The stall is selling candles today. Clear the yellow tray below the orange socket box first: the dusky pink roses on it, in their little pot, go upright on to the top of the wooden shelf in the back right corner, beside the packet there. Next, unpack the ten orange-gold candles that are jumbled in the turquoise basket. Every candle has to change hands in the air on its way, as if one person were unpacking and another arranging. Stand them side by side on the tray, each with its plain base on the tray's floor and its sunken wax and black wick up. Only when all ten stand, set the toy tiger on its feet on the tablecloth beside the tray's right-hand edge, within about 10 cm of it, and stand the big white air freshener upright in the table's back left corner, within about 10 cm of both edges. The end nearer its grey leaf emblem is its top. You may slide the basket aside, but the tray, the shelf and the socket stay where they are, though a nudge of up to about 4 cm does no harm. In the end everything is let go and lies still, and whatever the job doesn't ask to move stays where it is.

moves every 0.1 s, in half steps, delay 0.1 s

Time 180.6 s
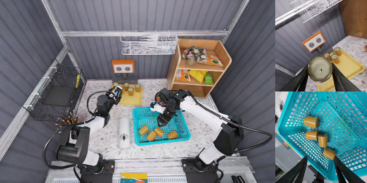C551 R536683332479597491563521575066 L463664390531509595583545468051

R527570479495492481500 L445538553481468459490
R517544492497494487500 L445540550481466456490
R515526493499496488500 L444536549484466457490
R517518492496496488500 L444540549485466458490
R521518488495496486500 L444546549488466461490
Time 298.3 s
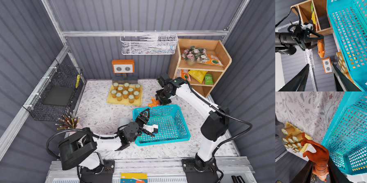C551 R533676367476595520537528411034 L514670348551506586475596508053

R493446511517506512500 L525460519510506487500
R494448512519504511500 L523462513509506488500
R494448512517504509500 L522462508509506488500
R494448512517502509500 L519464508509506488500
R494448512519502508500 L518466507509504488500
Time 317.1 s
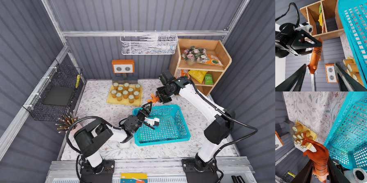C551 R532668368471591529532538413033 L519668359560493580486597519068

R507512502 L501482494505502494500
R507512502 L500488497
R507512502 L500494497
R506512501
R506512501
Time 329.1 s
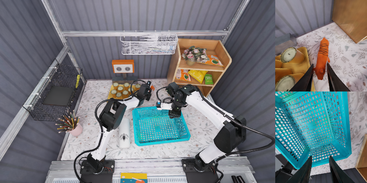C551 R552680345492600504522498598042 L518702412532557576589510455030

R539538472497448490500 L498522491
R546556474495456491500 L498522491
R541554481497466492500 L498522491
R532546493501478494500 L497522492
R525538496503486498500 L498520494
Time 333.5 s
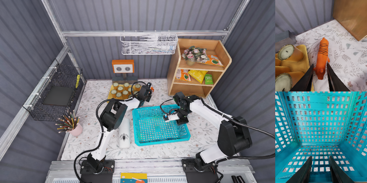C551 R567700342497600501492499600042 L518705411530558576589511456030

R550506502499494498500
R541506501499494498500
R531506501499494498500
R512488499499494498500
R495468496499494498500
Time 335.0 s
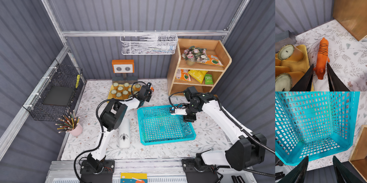C551 R573682342495599516516485598071 L518705411530558576589511456030

R497484525529548515509
R496480528529550518505
R498480530530550519500
R497478532530548522500
R497476532531548524500
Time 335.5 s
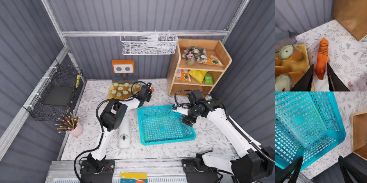C551 R574680342494595532544474586089 L518705411530558576589511456030

R497472532532548525500
R499472534534548527500
R499470534533546530500
R500468536535546531500
R497464535535544531500
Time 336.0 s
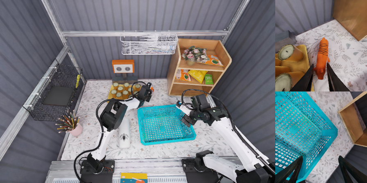C551 R575677342493588547568470566089 L518705411530558576589511456029

R500462536534544534500
R500460536535544536500
R500458536537544537500
R503456536535542539500
R503454536536542540500
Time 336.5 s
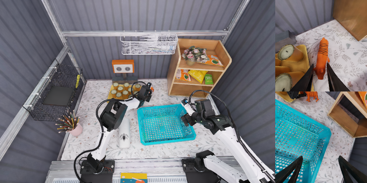C551 R576675343492579561587475543089 L518705411530558576589511456029

R500460536529530531500
R500460533529528531500
R500456533529528531500
R501458530529526528500
R501456530529524528500
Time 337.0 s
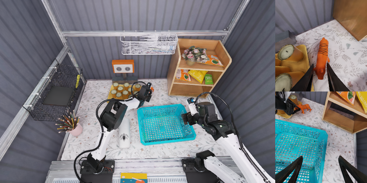C551 R577672343492571570596486525089 L518705411530558576589511456029

R501456530531524529500
R501458530528522526500
R499458528526518523500
R498460530523512517500
R496464528520508512500
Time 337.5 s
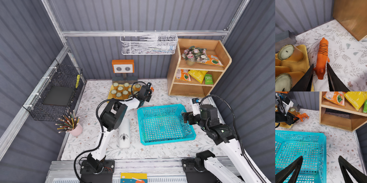C551 R578670344492564577599496513089 L518705411530558576589511456029

R498468527517506509500
R498468527516506508500
R497468525516506508500
R495468526516504508500
R495468526516504505500
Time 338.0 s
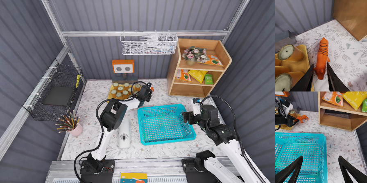C551 R578670344492563577599498511089 L518705411530558576589511456029

R495468526516504505500
R495468526516504505500
R497468525515504506500
R495468526515502506500
R494468525515502506500
R494468525515502506500
R494468525515502506500
R494468525515502506500
R494468525515502506500
R494468525515502506500
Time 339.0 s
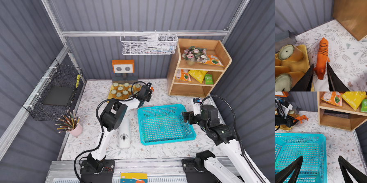C551 R579670344493563578599498510089 L518705411530558576589511456029

R493468523515502506500
R495470519514502505500
R495476514511500504500
R499480511510500503500
R497484510507500502500
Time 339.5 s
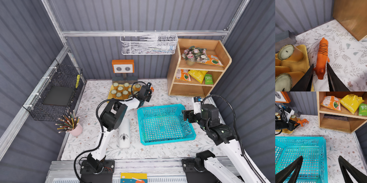C551 R578667346493559581600500509089 L518705411530558576589511456029

R496486508507500502500
R498488507
R498486507
R498490507
R498490507
R498490507 L501498504504498505500
R498490507 L502498509505496509500
R498490507 L503498513508494517500
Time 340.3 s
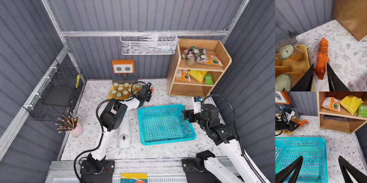C551 R578667346492558581600500509089 L518705411529558576589512457029

R498490507 L505496519510494523500
R498490507 L506496524512492529500
R498490507 L503500523512492531500
R496490505 L499502521510492533500
R498492504 L493504521509492534500
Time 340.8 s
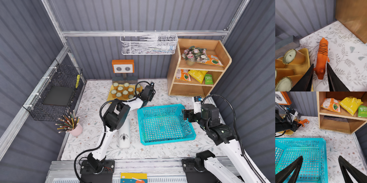C551 R578666347492557582600500509089 L520704414520554582589524461029

R498494501 L491504517506492531500
R498496501 L489502516505492526500
L490504510503494520500
L492504506501496514500
L494504505499498511500
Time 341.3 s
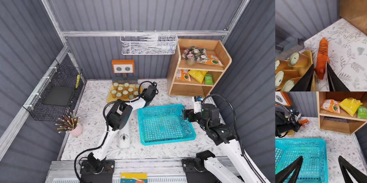C551 R578666347492557582600501509089 L520703416511552585587537466029

L495504504499500508500
L496504505499500508500
L496504505498500507500
L498504504498500507500
L498504504499500506500
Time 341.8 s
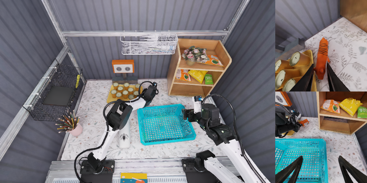C551 R578666347492556582600501509089 L520703416510552585586539467029

L498504504499500506500
L498504504499500506500
L498504504
L498504504
L498504504
L498504504
L498502504
hold
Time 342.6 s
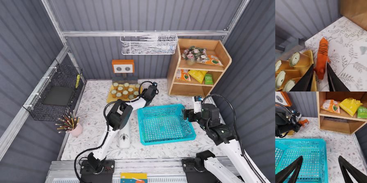C551 R578666347492556582600501509089 L520704416509552585585540466029

hold
hold
L497508500
L498514501
L498516501
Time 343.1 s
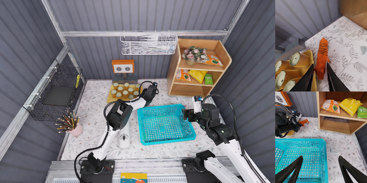C551 R578666347492556582600501509089 L520704416509553585585541466029

L498518501
L498520501
L498522501500500500505
L499524498
L498526497
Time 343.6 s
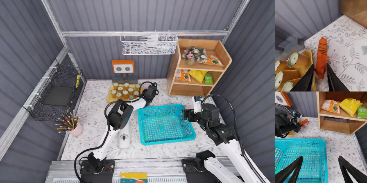C551 R578666347492556582600501509089 L520705417508552585585541467028

L498526497
L496524495
L496524495497500502514
L495522494
L495520494497500502496
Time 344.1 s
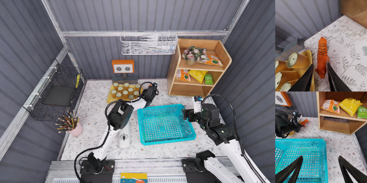C551 R578666347492556582600501509089 L520706417508551585585541467037

L496516495497500502490
L496516495497500502495
L496514495
L496514495
L498514494
L498514494
L498514494
L498514494
L496514495
L498514494
L498512494497500500507
L498512494497500500507
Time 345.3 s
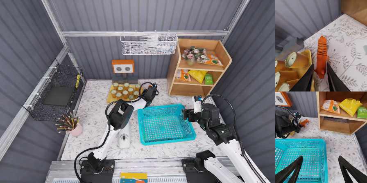C551 R578666347492556582600501509089 L520707417508552585585541467032

L498512494
L498512494
L498512494
L498512494
L498510494498500501507
L498506497498500501507
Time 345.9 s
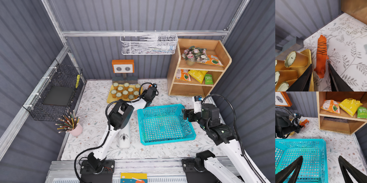C551 R578666347492556582600501509089 L520708417508552585585541467038

hold
hold
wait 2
L500500500500500500509
L500500500500500500509
L501500502500500500505
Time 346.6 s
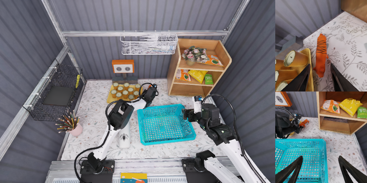C551 R578666347492556582600501509089 L520709417507553585585541467050

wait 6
L503496500
L501494502
L501494502
L501494502
L501494502
L501494502
L501494502
L503494500
L501494502
L501494502
L501494502
L501494502
L501494502
L501494502
L501494502
L501494502
L501494502
L501494502
L501496502
L501496502
hold
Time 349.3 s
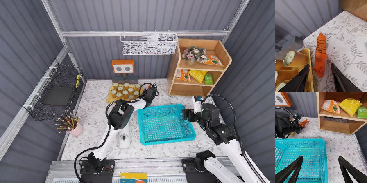C551 R578666347492556582600501509089 L520709417507553585585541467052

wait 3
L500490490
L498480481
L495466468
L492452458
L495414451500504503500
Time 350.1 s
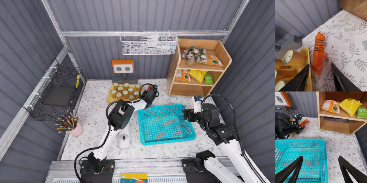C551 R578665347492556582600501509089 L520710414507554584584542465052

L499380453501508507500
L500358454498514517538
L499356453495520526538
L494362449493524536519
L490368445491528540500
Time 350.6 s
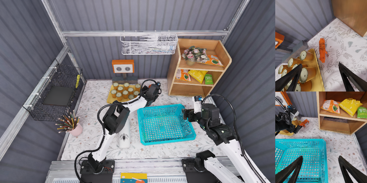C551 R578665347492556582600501509089 L522690407509556582578547459089

L480372432488530543500
L472374425485532542500
L464382414485534542500
L458388406485536542500
L456418400483538543500
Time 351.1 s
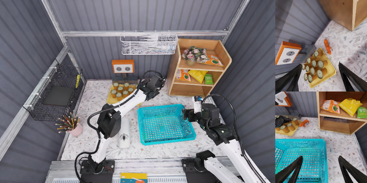C551 R578665347492556582600501509089 L520666397509562578557561445089

L457440402483540543500
L459476405483540543500
L461500411483542543500
L463518413483542543500
L462526415482542542500
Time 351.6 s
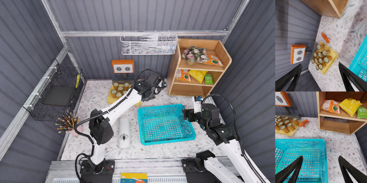C551 R578665347492556582600501509089 L514657382509570571526567431089

L463526417483542541500
L462524418484544538500
L461522417485544537500
L458524416485544537500
L458526416484544535500
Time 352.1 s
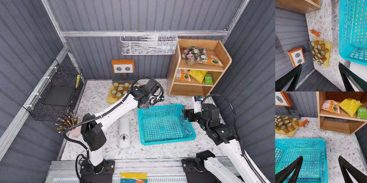C551 R578665347492556582600501509089 L509662369507577563492563423089

L455528416484544535500
L453530417483546536500
L451534417481546535500
L449534418481546535500
L447538415481546535500
